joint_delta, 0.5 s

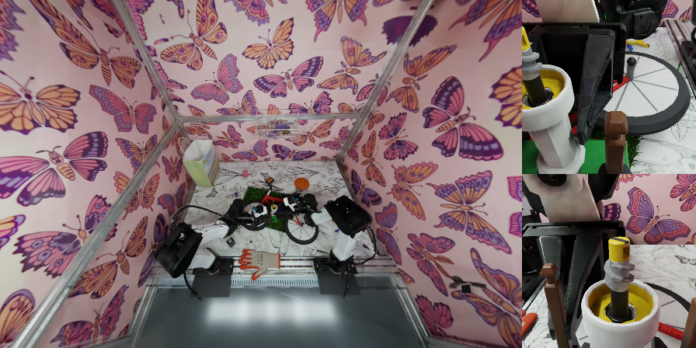R joints 27 107 29 74 -68 -3, 239 -15 145, -7 100 -1, 100 7 0, 34. L joints -33 79 23 30 50 20, 196 21 141, 8 -96 -26, -100 -8 0, 7. Camera -116 49 883, 64 1 -77, 0 -100 -2

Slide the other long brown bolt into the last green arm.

R500500500503500501480 L500500503500500500493
